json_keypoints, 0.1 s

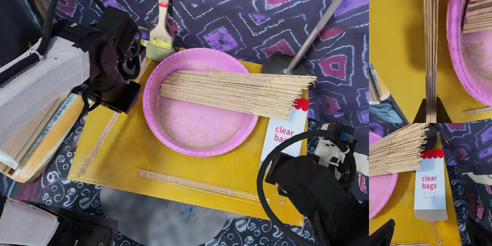R 230 -139 116, 64 0 -77, -9 -99 -8, 91. L 297 246 69, 3 -3 -100, -25 -97 2, 11. Camera 85 60 675, 31 6 -95, 20 -98 0
{"right": {"points": [153.5, -139.4, 208.7, 235.4, -83.9, 121.0, 224.9, -194.1, 111.7]}, "left": {"points": [292.8, 249.5, 188.4, 293.1, 231.0, 68.8, 300.9, 261.2, 68.2]}}

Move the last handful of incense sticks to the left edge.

{"right": {"points": [174.7, -121.8, 190.8, 259.3, -67.6, 104.6, 249.0, -178.7, 97.2]}, "left": {"points": [295.1, 278.1, 178.4, 303.6, 263.5, 58.8, 304.4, 290.7, 58.7]}}
